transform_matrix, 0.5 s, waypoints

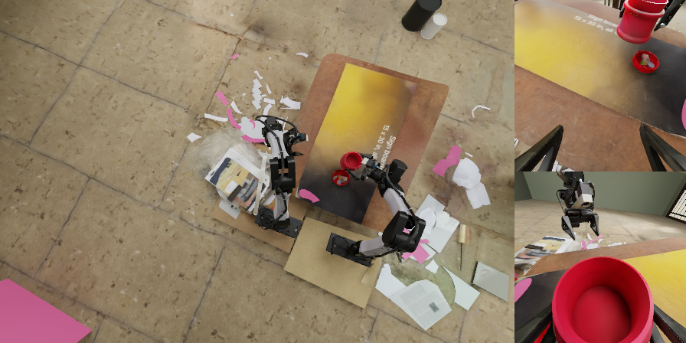R 393 -29 114, 26 93 -25, 96 -23 14, 84. L 397 226 79, 30 -81 -51, -94 -35 0, 91. Camera -25 300 1239, 19 7 -98, 35 -94 0
right matrix: -0.068 0.963 0.260 0.393 0.279 -0.231 0.932 -0.029 0.958 0.136 -0.253 0.114; gripper: 0.084
left matrix: 0.180 -0.938 0.297 0.397 -0.475 -0.347 -0.808 0.226 0.861 0.005 -0.508 0.079; gripper: 0.091

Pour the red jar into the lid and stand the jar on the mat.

right matrix: -0.105 0.950 0.294 0.445 0.316 -0.248 0.916 -0.030 0.943 0.189 -0.274 0.081; gripper: 0.065
left matrix: 0.181 -0.938 0.296 0.397 -0.475 -0.347 -0.808 0.226 0.861 0.006 -0.508 0.079; gripper: 0.092
